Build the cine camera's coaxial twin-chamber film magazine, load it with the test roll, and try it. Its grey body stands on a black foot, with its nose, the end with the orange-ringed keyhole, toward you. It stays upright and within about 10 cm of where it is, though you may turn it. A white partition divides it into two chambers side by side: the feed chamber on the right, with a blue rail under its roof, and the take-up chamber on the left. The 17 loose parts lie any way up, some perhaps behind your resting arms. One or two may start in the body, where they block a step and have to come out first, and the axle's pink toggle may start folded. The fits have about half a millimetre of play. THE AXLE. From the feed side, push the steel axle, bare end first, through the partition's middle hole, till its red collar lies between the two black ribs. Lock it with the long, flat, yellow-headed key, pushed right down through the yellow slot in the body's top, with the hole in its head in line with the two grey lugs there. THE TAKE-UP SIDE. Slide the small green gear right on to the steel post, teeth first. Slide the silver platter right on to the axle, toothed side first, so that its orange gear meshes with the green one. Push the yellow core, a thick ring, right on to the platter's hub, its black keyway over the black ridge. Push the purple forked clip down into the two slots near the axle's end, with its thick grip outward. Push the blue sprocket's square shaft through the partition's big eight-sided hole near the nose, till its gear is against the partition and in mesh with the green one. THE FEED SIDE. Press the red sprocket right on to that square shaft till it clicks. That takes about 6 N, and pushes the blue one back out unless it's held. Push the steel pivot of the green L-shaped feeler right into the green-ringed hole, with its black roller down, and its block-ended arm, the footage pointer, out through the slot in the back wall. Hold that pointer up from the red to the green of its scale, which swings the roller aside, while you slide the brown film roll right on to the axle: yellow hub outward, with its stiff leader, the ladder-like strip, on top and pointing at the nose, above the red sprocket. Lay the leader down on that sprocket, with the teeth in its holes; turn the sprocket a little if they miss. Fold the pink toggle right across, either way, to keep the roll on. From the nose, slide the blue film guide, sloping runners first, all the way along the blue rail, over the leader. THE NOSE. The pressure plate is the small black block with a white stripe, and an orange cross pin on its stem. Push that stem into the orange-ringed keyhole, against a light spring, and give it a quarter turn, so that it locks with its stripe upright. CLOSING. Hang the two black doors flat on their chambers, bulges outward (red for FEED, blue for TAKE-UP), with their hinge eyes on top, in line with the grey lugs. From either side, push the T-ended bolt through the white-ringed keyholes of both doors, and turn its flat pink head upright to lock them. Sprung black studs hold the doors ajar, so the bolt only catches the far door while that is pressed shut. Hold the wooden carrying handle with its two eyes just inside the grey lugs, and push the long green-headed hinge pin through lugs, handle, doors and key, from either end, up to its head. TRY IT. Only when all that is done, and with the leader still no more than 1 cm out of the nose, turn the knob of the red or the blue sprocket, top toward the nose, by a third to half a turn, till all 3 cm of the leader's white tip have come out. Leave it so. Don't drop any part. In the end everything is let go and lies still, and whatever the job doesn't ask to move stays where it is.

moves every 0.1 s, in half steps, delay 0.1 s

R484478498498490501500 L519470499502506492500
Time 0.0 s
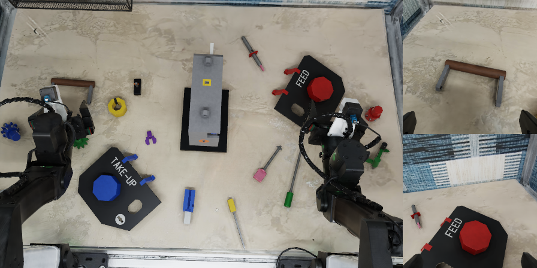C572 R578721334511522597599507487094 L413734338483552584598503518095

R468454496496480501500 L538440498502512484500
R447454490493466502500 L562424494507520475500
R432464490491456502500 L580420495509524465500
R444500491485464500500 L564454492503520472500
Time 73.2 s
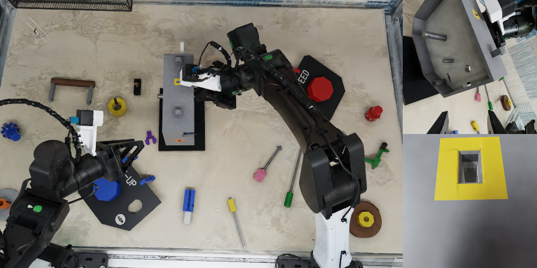C572 R497721341430571501500499600012 L465703305576535554557425467034

R508500500
R508500500
R506500500
R506500500
R506500500
R506500500498500499540
R506500500500500500540
R508504502501502496528
R511508505502502494507
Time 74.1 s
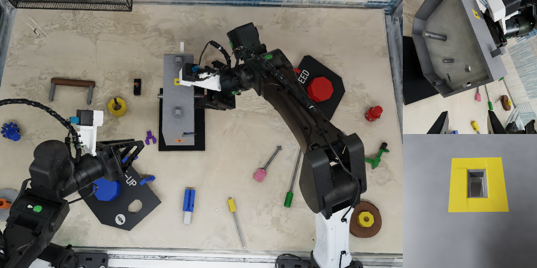C572 R496720340428569499499500600053 L465703305576535554557425467034

R511508505502502494500
R511508505502502494500
R507508504502502494500
R507508504502502494500
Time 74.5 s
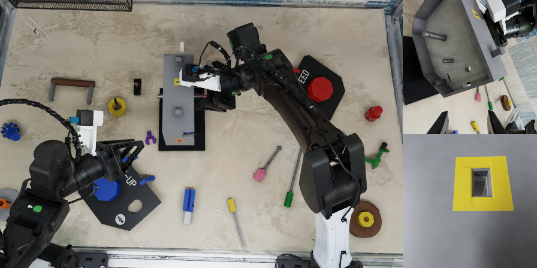C572 R496720340428570499499500600057 L465703305576535554557425467034

R505506503
R503504503
R512496503
R521486506500502500500
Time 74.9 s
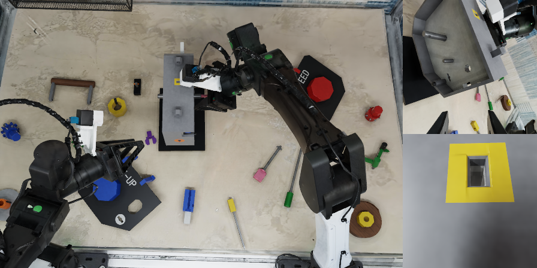C572 R497721340430571500499499600057 L465703305576535554557425467034

R534470505
R544454506
R533458501
R516464496
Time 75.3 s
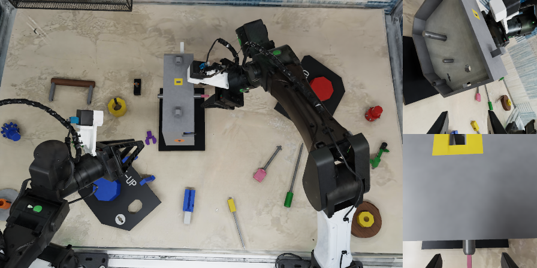C572 R503719342431572501501500600057 L465703305576535554557425467034

R503472490
R496470491503498505500
R496470493505498505500
R495470495505498505500
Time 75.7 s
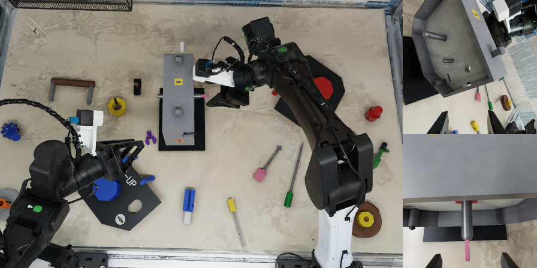C572 R505719342431573500501501600057 L465703305576535554557425467034

R495470495505498505500
R495474495505498505500
R495480497503498505500
R495492497
